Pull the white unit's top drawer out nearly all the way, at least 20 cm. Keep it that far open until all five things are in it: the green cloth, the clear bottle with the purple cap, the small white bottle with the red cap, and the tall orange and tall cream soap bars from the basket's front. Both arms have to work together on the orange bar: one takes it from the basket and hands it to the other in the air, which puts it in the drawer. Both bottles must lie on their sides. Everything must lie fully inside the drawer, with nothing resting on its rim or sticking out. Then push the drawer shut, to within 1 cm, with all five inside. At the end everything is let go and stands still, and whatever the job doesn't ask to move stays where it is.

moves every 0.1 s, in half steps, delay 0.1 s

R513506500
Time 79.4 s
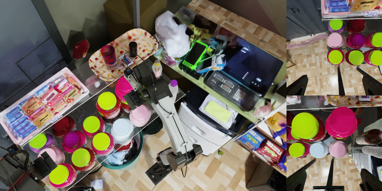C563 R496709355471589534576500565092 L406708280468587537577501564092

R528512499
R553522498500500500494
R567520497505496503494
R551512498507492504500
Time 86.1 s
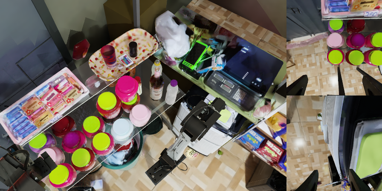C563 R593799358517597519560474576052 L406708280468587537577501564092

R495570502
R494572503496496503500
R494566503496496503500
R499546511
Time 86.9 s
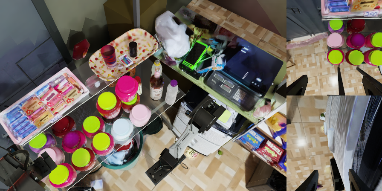C563 R592818357514598516560479578052 L406708280468587537577501564092

R529502543506498497500
R526502541507498495500
R523506534506498497500
R516510526
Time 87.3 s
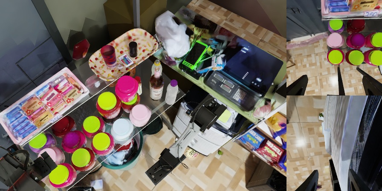C563 R594821360514598517559478578052 L406708280468587537577501564092

R514510525
R512506524505498496500
R508512520
R503516515
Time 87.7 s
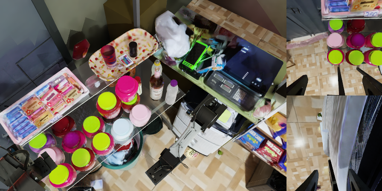C563 R595822361516597518559476577052 L406708280468587537577501564092

R502522513
R500520509
R499520506
R498520508
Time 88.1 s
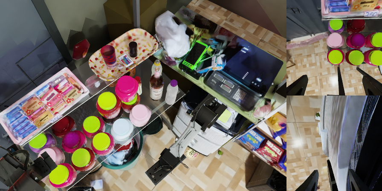C563 R596822362517597519558475577052 L406708280468587537577501564092

R497520505
R499520506
R497520505
R497520505
R499520506
R497520505
R498520508
R497520505
R497520505
R497520505
R493520501
R489520494
R485520490
R482520486
R478520482
R475520478495500504500
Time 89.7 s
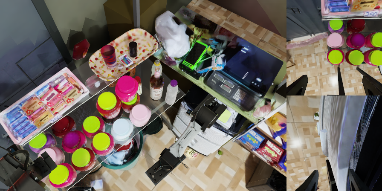C563 R596822362519596521558472577052 L406708280468587537577501564092

R473520474494500506500
R473518474494500508500
R473518474491500509500
R475518475491500509500
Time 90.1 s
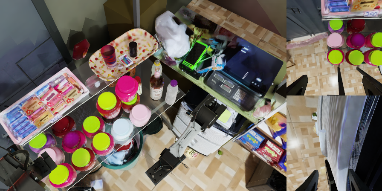C563 R596822362520595523557470576052 L406708280468587537577501564092

R475518475493500510500
R475518475493500510500
R475518475491498509500
R475516478493498510500
R479514480494500508500
R481514481494500508500
R480514483494498508500
R480514483494498508500
R480514483494498508500
R480514483494500508500
R480514483494500508500
R481514481494500508500
R481514481494500508500
R480514483494500508500
R476516476490498511500
R472518472486500513500
R472518472486500513500
R472520472484500514500
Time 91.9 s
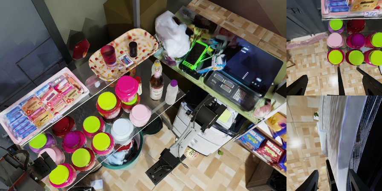C563 R595822361518596521558472577052 L406708280468587537577501564092

R471522469483500516500
R469524465480500517500
R469524465481500515500
R470526466485500512500
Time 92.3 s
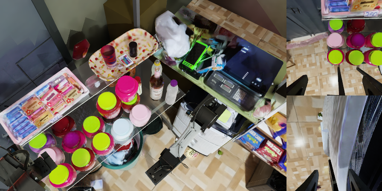C563 R594822360515598516559478578052 L406708280468587537577501564092

R473526470487500511500
R473526470487498511500
R473526470487498511500
R473526470488498510500
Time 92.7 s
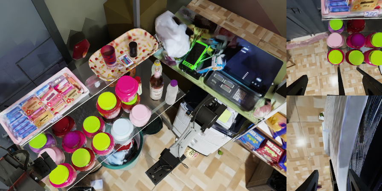C563 R594822360514598516559479578052 L406708280468587537577501564092

R475526471488500510500
R473526470488500510500
R473526470488500510500
R473526470488500510500
R473526470488500510500
R473526470488500510500
R473526470488500510500
R473526470488500510500
R500500500500500500500
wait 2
R497502496
R498492499
R497484501
R501480507
R507478517
R516484526
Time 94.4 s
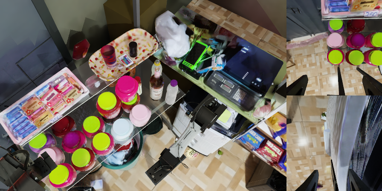C563 R593821358512598513560483578052 L406708280468587537577501564092

R522490536505498498500
R523498537506498497500
R522504536507498495500
R523510534510500494500
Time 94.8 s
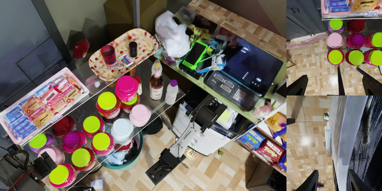C563 R593821358510599511560485579052 L406708280468587537577501564092

R518516530507500495500
R516522529507500495500
R512526524
R507528517
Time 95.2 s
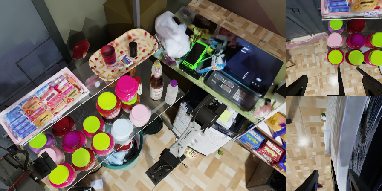C563 R595822361513598514559481578052 L406708280468587537577501564092

R502526510
R499526506
R497526505
R497526505
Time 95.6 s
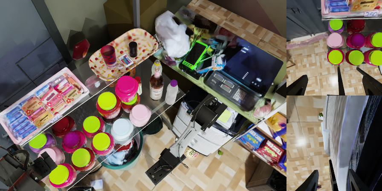C563 R595822362514598515559479578052 L406708280468587537577501564092

R497526505
R498526504
R495526504
R496526503
R496526503
R496526503
R496526503
R496526503
R496526503
R490522497492500507500
R487516491487500511500
R482512483484500514500
R476508476481500515500
R471510469485500510500
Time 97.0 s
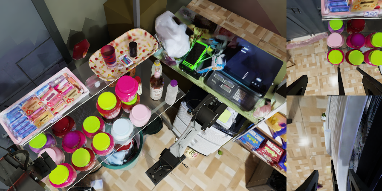C563 R594821361509599510560487579052 L406708280468587537577501564092

R471512469490500506500
R472510467494500503500
R469510465494500503500
R472510467494500503500
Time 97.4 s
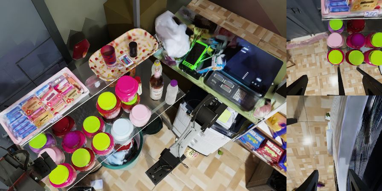C563 R592821358508599508560489579052 L406708280468587537577501564092

R477512474495500504500
R480510478495500504500
R479510475495500504500
R476510474495500504500
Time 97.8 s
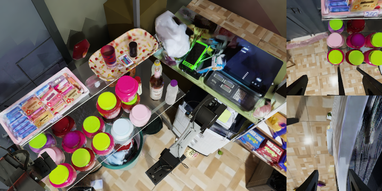C563 R591821356508599507560489579052 L406708280468587537577501564092

R476510474495500504500
R478510477497498505500
R483510482497500505500
R485510485497498505500
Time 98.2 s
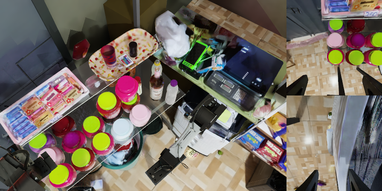C563 R589821354509599507560489579052 L406708280468587537577501564092

R484510487497498505500
R484510487497498505500
R484510487497498505500
R484510487497498505500
R484510487497498505500
R484510487497498505500
R484510487497498505500
R484510487497498505500
R484510487497498505500
R484510487497498505500
R485500490496498507500
R487488491494498508500
R489474494494498508500
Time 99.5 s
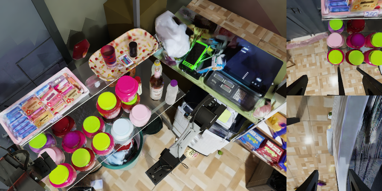C563 R588821353507600505560492579052 L406708280468587537577501564092

R495462502494498506500
R515464524
R533464545509500496500
R547472561514500491500
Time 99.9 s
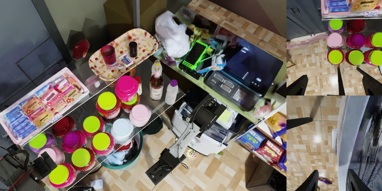C563 R583820347498600494560506580052 L406708280468587537577501564092

R559478576518500487500
R555492572518500487500
R542500558517500489500
R537500554517500489500
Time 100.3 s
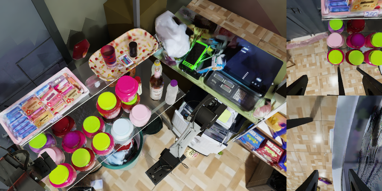C563 R585822349498600494560506580052 L406708280468587537577501564092

R541492555517500489500
R541488555517500489500
R543490556518500487500
R543492559519500485500
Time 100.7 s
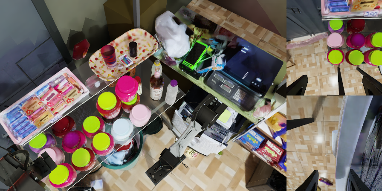C563 R585824349497600494560507580052 L406708280468587537577501564092

R544494557518500487500
R541492555518500487500
R543488556518500487500
R545482560518500487500
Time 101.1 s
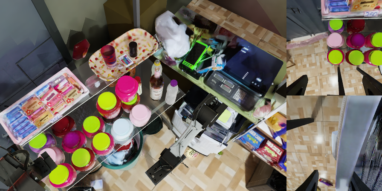C563 R585827349497600494560506580052 L406708280468587537577501564092

R543480556518500487500
R544478557518500487500
R544478557518500487500
R544478557518500487500
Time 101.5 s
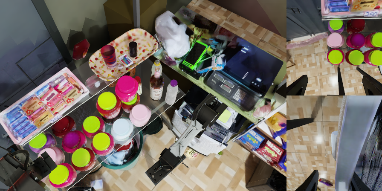C563 R585827350498600495560505580052 L406708280468587537577501564092

R537478549515500490500
R523482533510500494500
R512486520507500495500
R507490513
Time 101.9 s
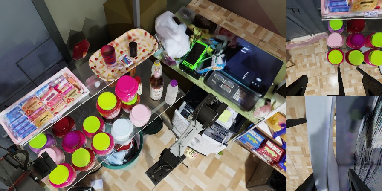C563 R589826354501600500560500580052 L406708280468587537577501564092

R507490513
R508490511
R508490511
R508490511
R506490510
R503490506
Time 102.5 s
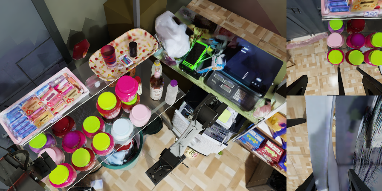C563 R590825355502600501560498580052 L406708280468587537577501564092

R503492504
R502496501
hold
R498502495
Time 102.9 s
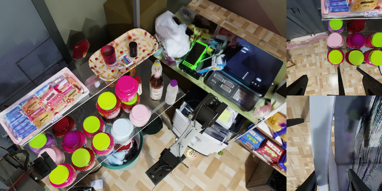C563 R590824356503600502560496580052 L406708280468587537577501564092

R497502496
R498502495
R497502496
R497502496
R497502496
R497502496
R497502496
R497502496497500501460
R497502496497500501460
R504500505500500500469
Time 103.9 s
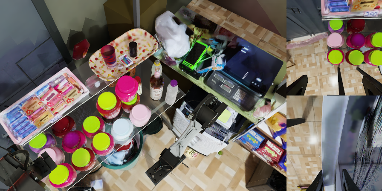C563 R589824355502600501561498579021 L406708280468587537577501564092

R506500506501498498480
R506500506501496498480
R505500507503496499480
R497500496
R490500485500496500490
R471500460
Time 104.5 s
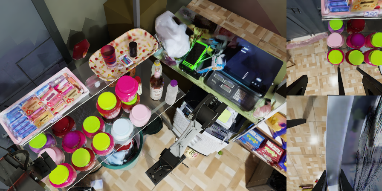C563 R589824355503600501562498579021 L406708280468587537577501564092

R454500437496496503490
R437500417493494505490
R431500412492492507490
R440500421491492509490
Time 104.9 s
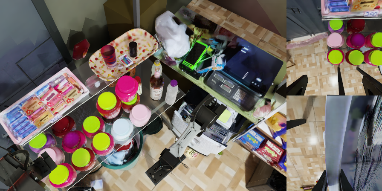C563 R584824348505600503563495578021 L406708280468587537577501564092

R438498420491492509490
R437498415491492509490
R440498421491490509490
R441498419491490509490
